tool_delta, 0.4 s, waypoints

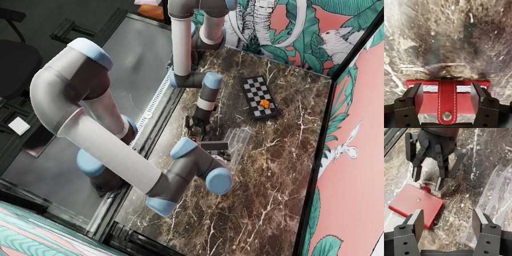R 74 952 393, -3 77 64, 100 0 4, 49. L 21 1102 531, -26 79 -56, 91 1 -42, 50. Camera 1135, 0 89 46, 100 0 0

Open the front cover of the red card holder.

R500500500500500500499 L503501511500522500499
